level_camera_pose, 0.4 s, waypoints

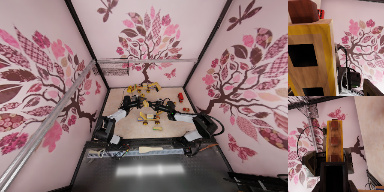R 68 655 442, -93 3 36, -4 98 -20, 31. L 11 645 468, 93 11 34, 7 -99 14, 70. Camera 871, 0 77 64, 100 0 0
R517664360407503536496598480031 L503661367593511534507401514070

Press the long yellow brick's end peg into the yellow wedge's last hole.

R517661360407500536494598483000 L502663367593511534506402517070
